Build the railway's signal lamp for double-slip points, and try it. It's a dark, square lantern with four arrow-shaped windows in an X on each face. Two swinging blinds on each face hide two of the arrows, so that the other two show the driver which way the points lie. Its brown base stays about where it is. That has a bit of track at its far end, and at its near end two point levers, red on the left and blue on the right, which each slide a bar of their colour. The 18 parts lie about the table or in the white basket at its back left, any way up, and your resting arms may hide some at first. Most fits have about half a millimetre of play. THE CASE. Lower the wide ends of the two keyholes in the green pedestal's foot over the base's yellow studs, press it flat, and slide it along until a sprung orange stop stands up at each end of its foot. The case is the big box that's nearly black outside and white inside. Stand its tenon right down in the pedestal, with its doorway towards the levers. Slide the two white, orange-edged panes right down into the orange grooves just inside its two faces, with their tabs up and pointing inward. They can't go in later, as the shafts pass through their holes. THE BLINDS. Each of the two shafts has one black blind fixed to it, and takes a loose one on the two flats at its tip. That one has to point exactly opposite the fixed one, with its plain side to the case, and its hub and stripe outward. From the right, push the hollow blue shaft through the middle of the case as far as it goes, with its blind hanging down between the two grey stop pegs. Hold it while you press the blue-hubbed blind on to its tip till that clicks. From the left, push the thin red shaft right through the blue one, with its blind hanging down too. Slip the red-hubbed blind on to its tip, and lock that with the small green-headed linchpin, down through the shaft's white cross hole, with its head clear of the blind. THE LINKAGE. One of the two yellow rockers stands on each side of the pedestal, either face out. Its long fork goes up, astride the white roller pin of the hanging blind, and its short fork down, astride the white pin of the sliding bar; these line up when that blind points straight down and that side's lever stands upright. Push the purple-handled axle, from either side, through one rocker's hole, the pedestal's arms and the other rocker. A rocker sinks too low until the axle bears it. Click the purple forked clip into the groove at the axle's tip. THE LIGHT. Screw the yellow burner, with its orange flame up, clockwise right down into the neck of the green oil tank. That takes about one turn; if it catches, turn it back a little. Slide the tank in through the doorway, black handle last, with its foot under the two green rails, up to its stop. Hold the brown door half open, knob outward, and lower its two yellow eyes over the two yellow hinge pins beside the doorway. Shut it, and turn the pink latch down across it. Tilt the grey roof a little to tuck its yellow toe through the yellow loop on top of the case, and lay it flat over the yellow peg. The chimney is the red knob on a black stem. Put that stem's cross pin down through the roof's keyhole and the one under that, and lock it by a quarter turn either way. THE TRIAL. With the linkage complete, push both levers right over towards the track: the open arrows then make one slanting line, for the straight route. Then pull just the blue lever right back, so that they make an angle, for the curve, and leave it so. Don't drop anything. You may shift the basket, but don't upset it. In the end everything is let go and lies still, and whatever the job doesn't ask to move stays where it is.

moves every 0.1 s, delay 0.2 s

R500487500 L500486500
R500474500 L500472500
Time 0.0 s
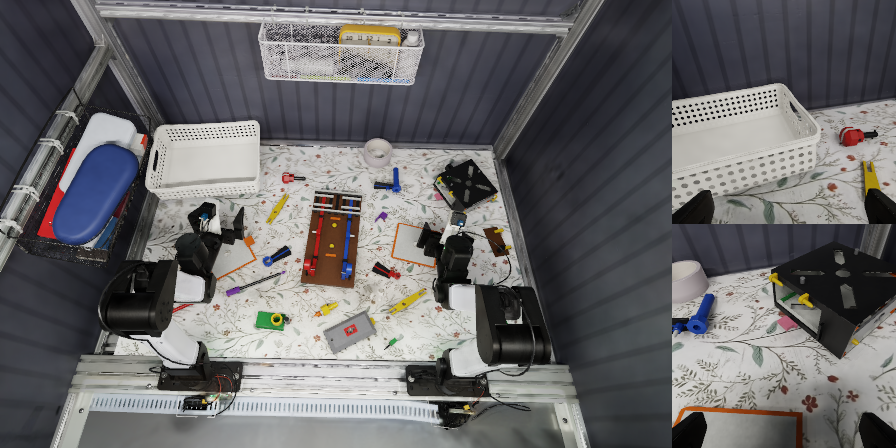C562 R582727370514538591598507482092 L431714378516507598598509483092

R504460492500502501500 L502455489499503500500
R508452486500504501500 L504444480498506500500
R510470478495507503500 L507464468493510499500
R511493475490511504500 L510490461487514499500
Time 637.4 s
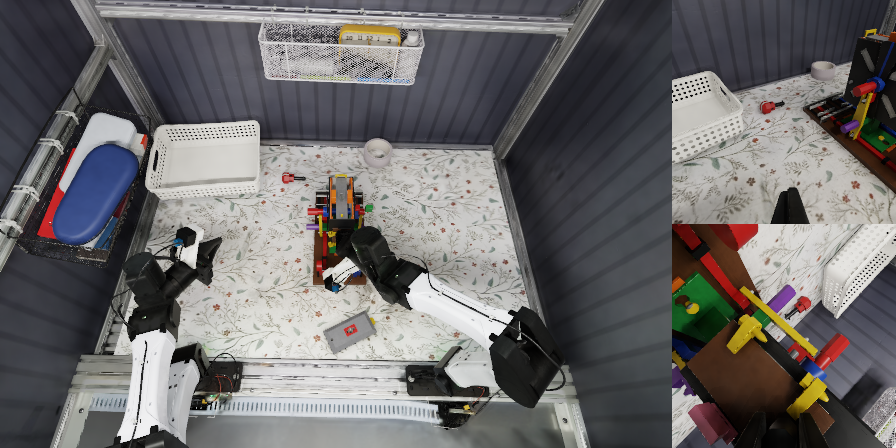C562 R510707353457554573430429511022 L437697344550523583586501449000

hold
R500500498
R500499496500500500500
R500499496500500500509
R500499496500500500509
R500499496500500500506
R499498497
R500498497
R501498498
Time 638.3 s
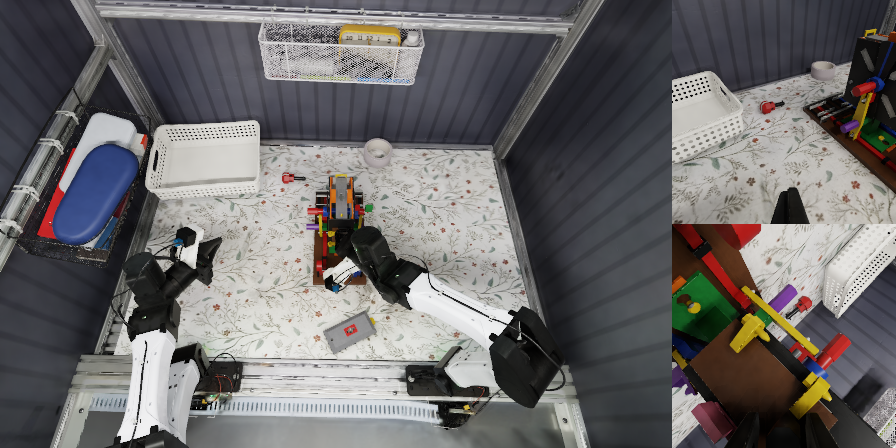C562 R510707353458554573430430512030 L437697344550523583586501449000

R501498498
R501498499
hold
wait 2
R505494490
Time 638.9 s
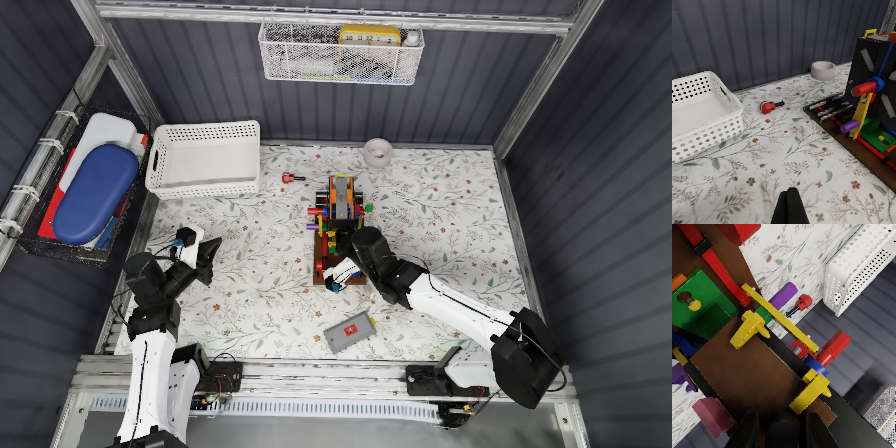C562 R511706352459554573430430512030 L437697344550523583586501449000

R510488482
R517488477499501505500
R521497476496503508500
R519517482492505511500
R514528490490506514500
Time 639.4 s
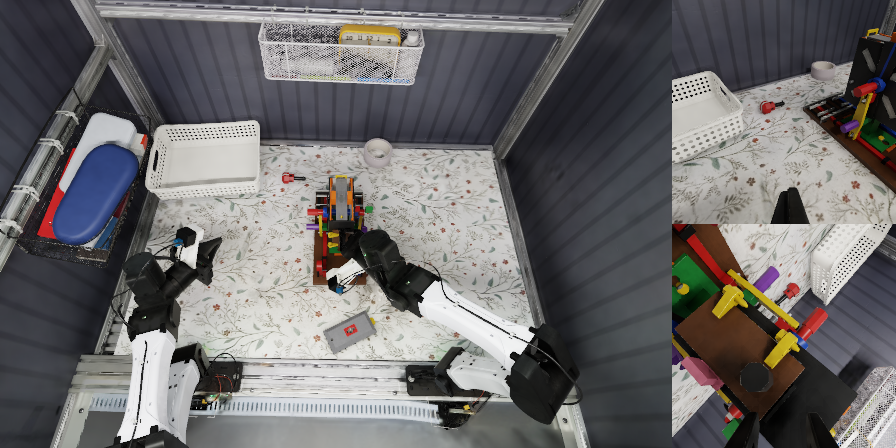C562 R515697348456547577436424510030 L437697344550523583586501449000

R508532497491507518500
R504526501492507522500
R500516502495506524500
R497509503497505524500
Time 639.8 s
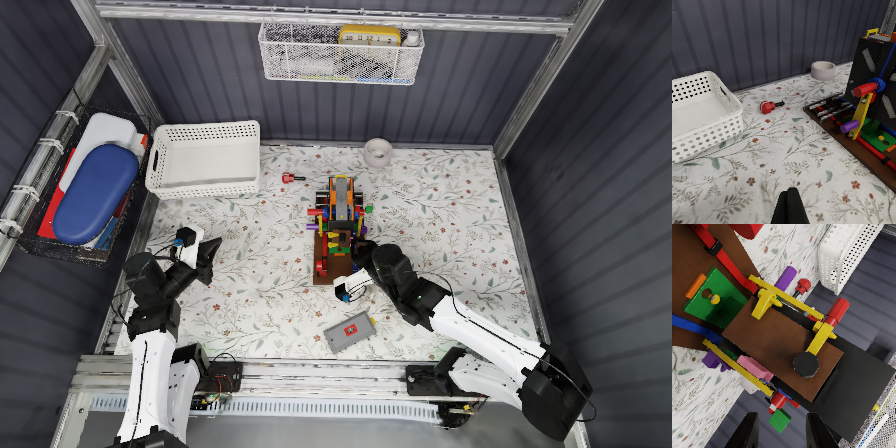C562 R520707345458548577447418522030 L437697344550523583586501449000

R495506503497503521500
R494504502498501515500
R494506502498500513470
R496512500497500512470
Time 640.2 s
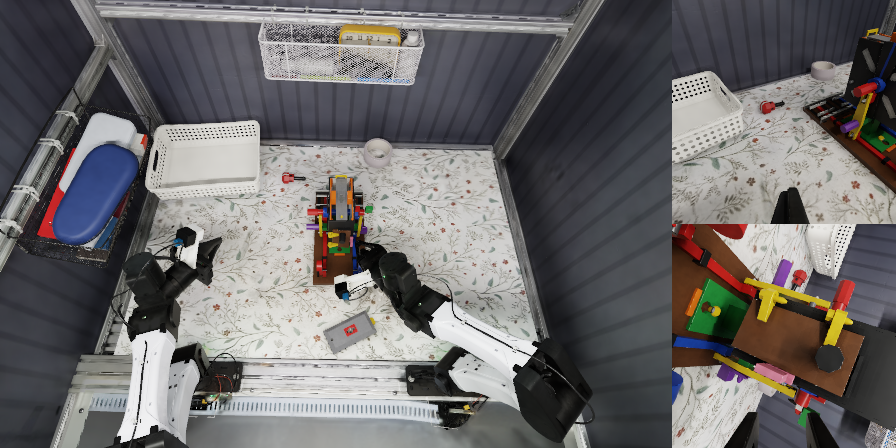C562 R522708346456540580466410526030 L437697344550523583586501449000

R498517500496501513488
R498517500495501513500
R496511500496500510500
R495507499498498507500
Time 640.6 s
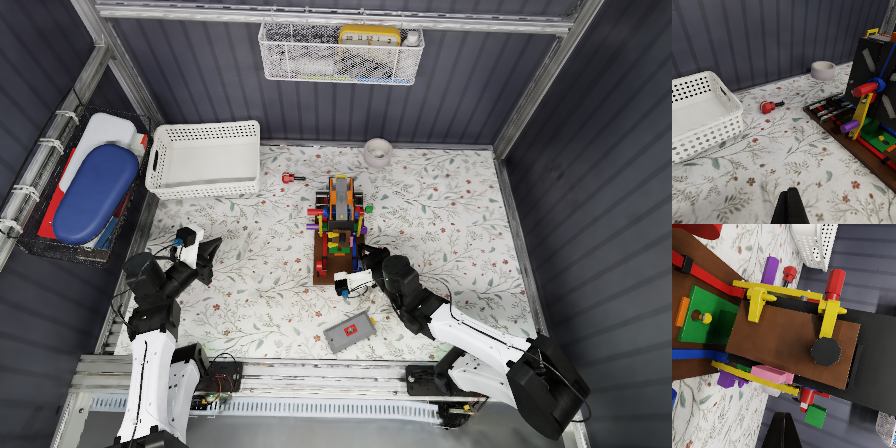C562 R522711347455535582479407529000 L437697344550523583586501449000

R495506498498497504500
R495509497498497502500
R496511497497497500500
R496511496497496500500
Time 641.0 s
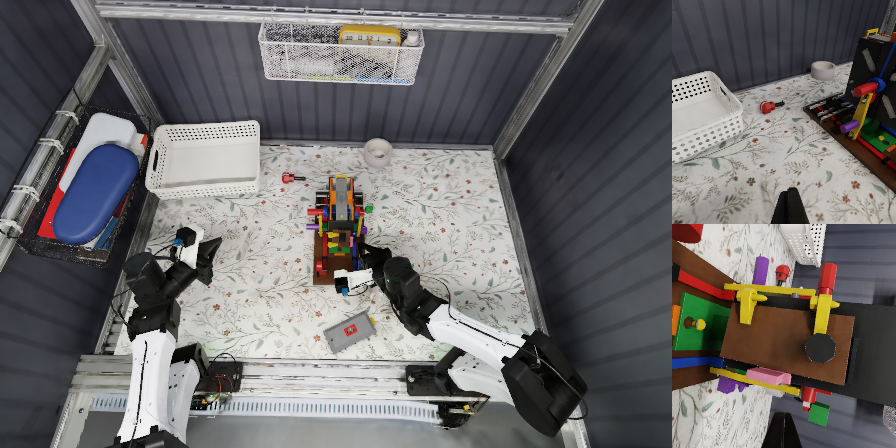C562 R522709348454532583484405528000 L437697344550523583586501449000

R497511496497497499500
R498507497498498500500
R498503499
hold
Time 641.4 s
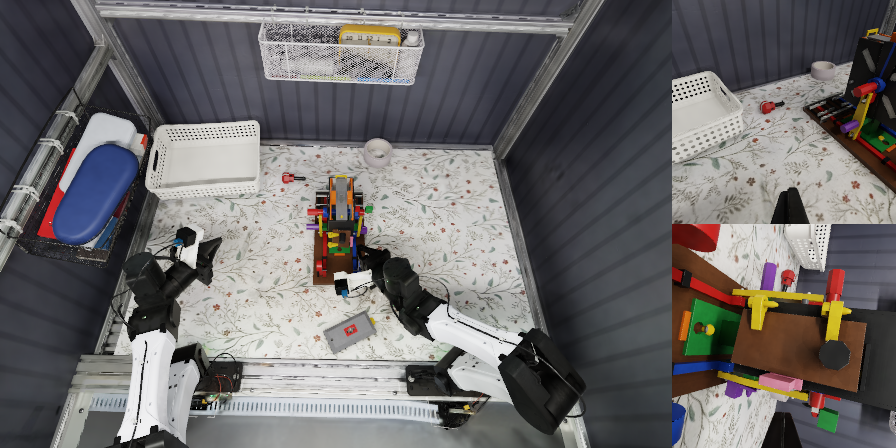C562 R521712347453535581483406530000 L437697344550523583586501449000

hold
hold
hold
R492494493504501502500
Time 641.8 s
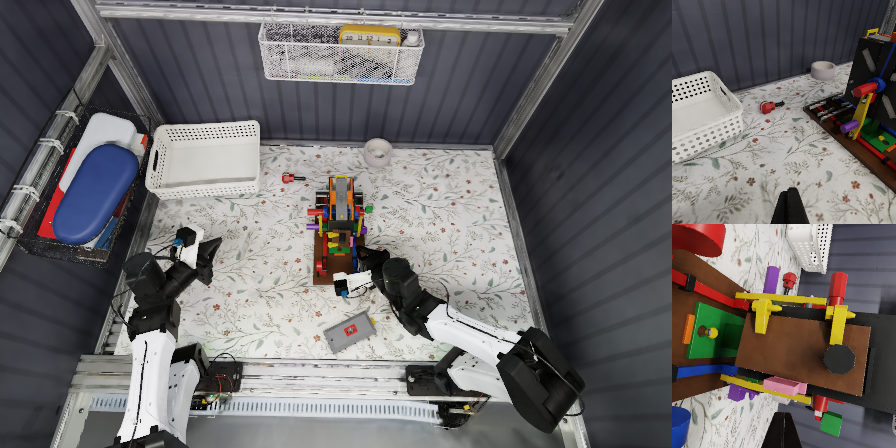C562 R521712347452534581483406530000 L437697344550523583586501449000

R485489487507502504500
R483487485509503505500
R486486490509505505500
R492486496509508505500
R494485498508508505500
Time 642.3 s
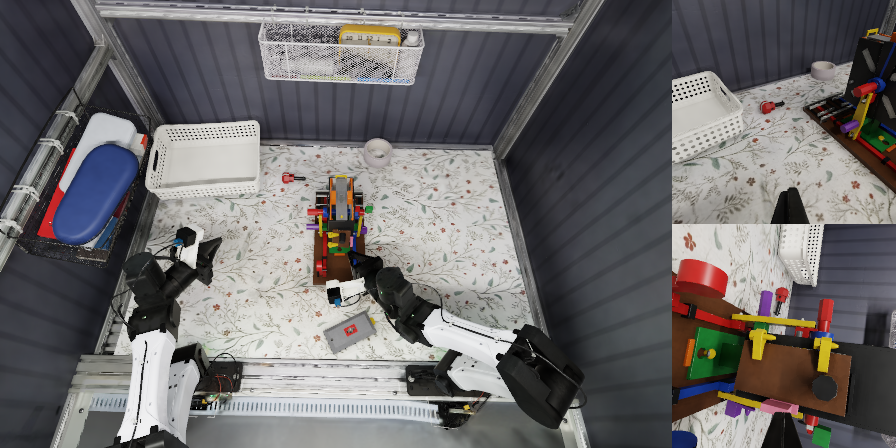C562 R514711341449528581485404524000 L437697344550523583586501449000

R497487498507508504500
R500489500506507504500
R500492503504506503500
R499494506503505502500
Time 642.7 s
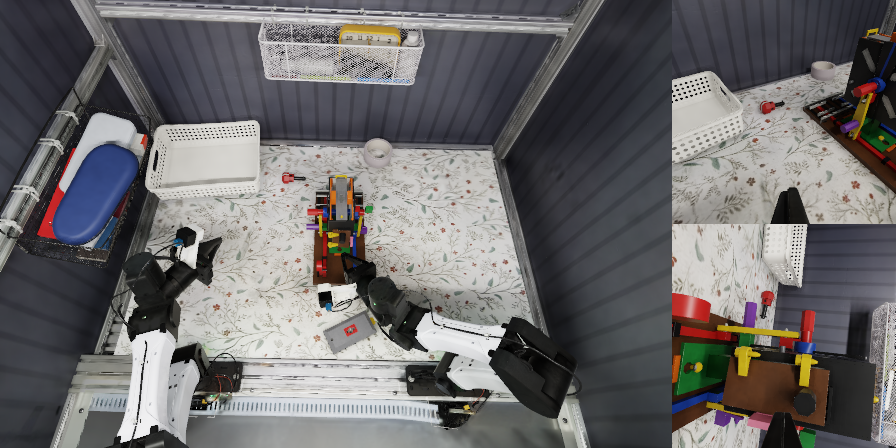C562 R511708340451521585490402518000 L437697344550523583586501449000

R497495507503504501500
R494493507503503502500
R493490507503502502500
R494487506503502503500
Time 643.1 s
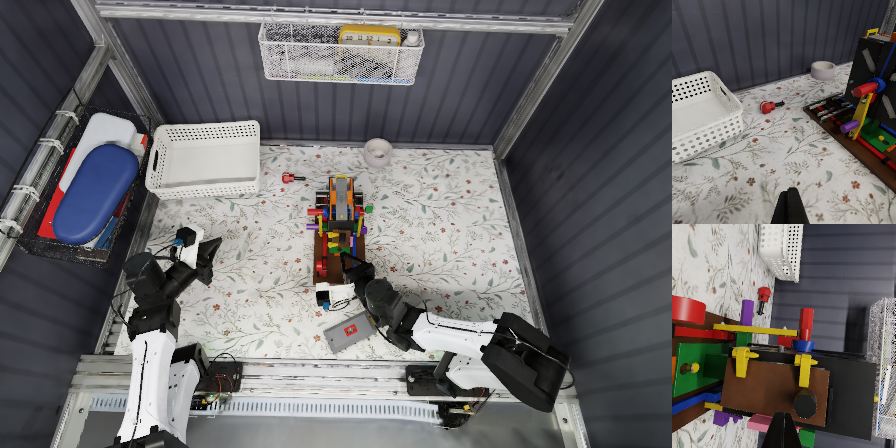C562 R511710341453521586489402518000 L437697344550523583586501449000

R495485505503502503500
R497486504503502502500
R497488503503502502500
R497489503503502502500
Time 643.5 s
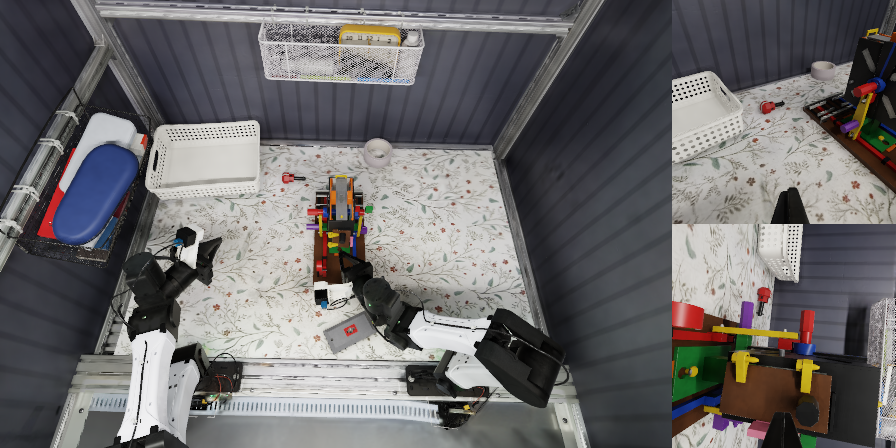C562 R510709341453520586490402518000 L437697344550523583586501449000

R497489503503502502500
R498490503502502501500
R499494502
R500497501
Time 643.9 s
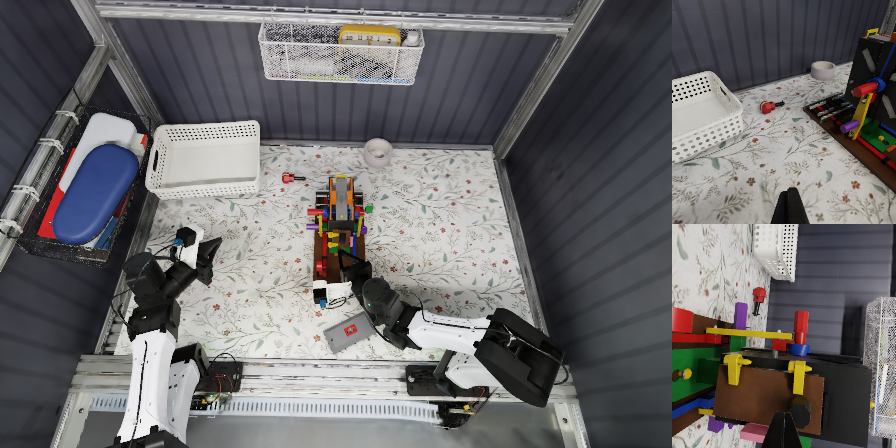C562 R509707342454518587492402516000 L437697344550523583586501449000

hold
hold
hold
hold
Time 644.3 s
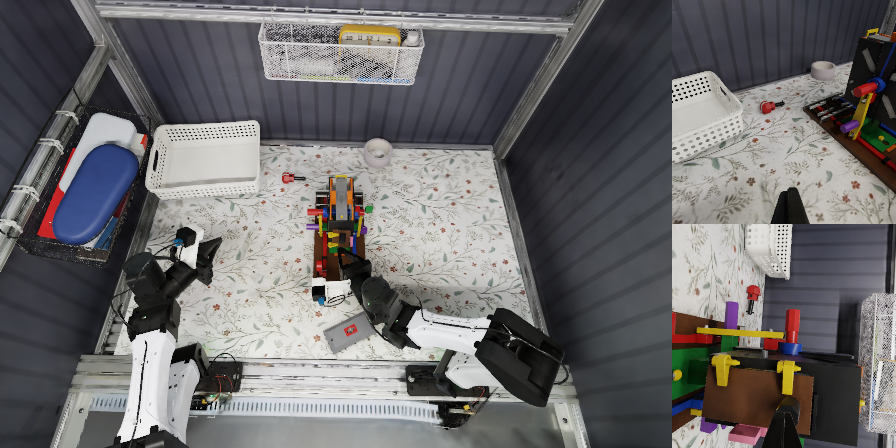C562 R509706342454517587493401515000 L437697344550523583586501449000

R501501502
R502501505
R502500508
R500501509
R500502510
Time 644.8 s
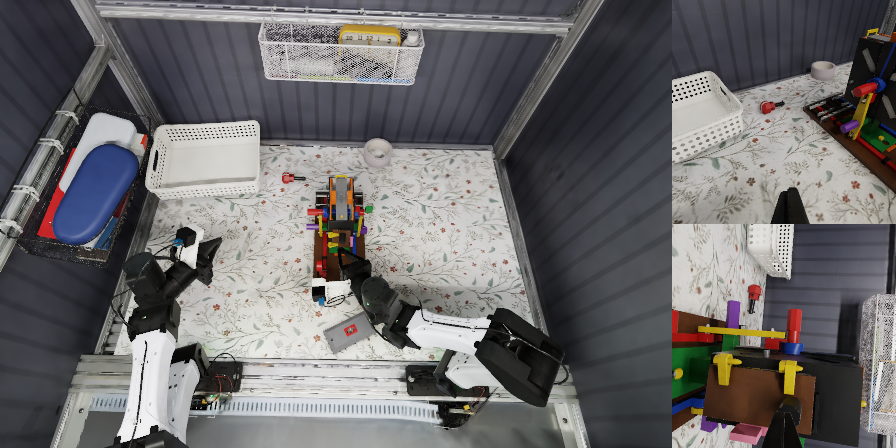C562 R510706343455517588492402515000 L437697344550523583586501449000

R498503507
R499502505
R499500505
R500500505
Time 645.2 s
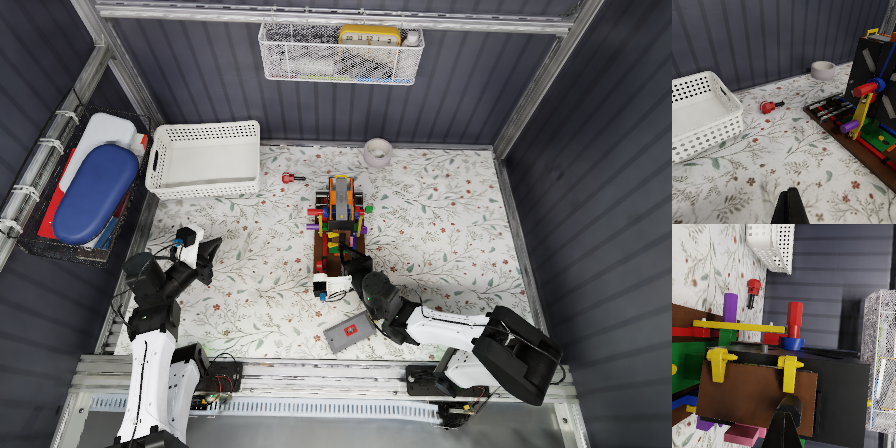C562 R510706345456518588491402516000 L437697344550523583586501449000

R499500505
R498500504
R498500503500499501500
R499500503
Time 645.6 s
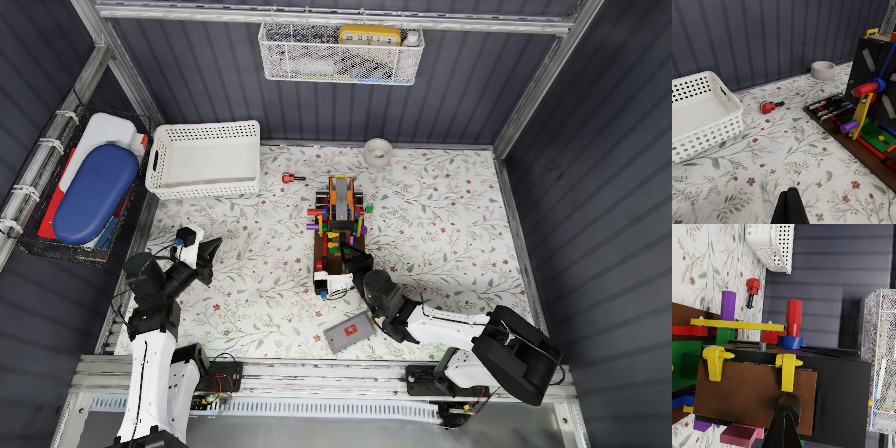C562 R511706346456518588491402516000 L437697344550523583586501449000

R500500503501500501500
R500500503
R500500503
R500499503
R500499502
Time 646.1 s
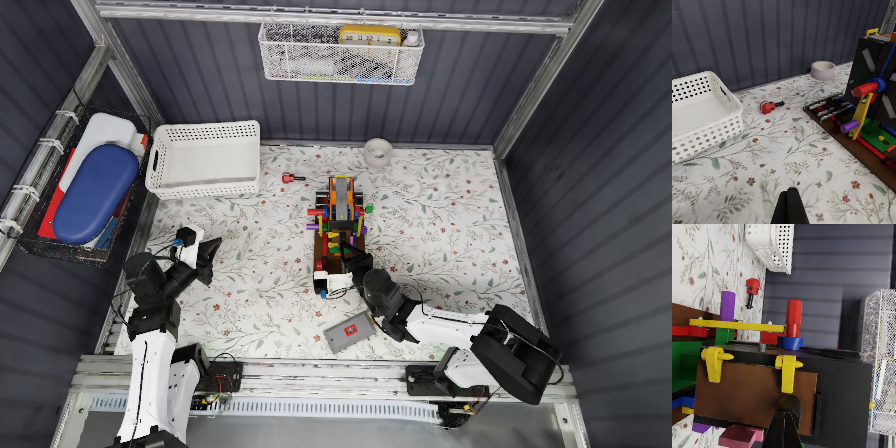C562 R511706347456518588491402516000 L437697344550523583586501449000

R500499502
hold
hold
hold
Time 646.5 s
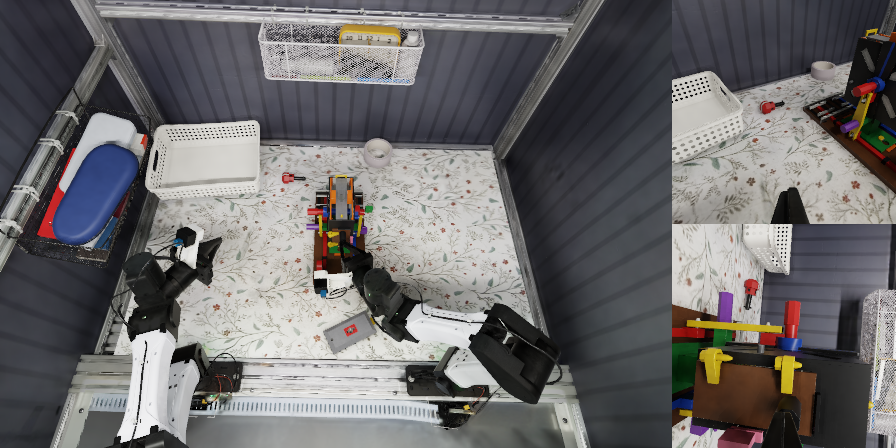C562 R510706347455517588492401515000 L437697344550523583586501449000

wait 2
R500501498
R499501496
R499501495500499499500
R500501494
R501501495
R501501495
R501501495
R501501495
R501501495
R502501496
